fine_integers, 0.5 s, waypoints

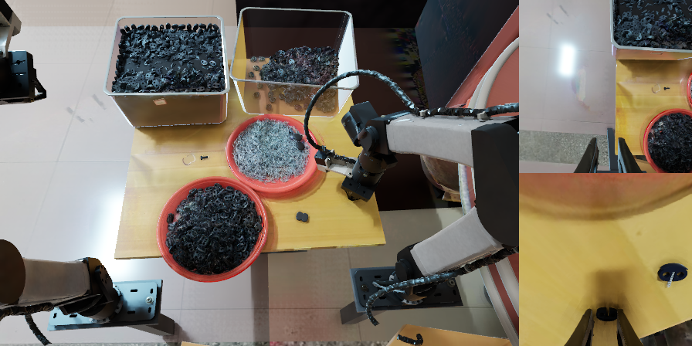R 216 -238 13, 1 1 -100, 81 -59 0, 23. L 277 347 314, 48 -1 -88, 2 -100 2, 20. Camera -121 5 714, 50 -3 -87, -6 -100 0
21649,-23845,1308,-27946,-14200,-205,2267,27731,34686,31412,30318,435,7691,1994

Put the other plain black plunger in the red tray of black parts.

21553,-24006,4036,-27971,-14226,59,1227,27737,34666,31413,30305,409,7719,2046
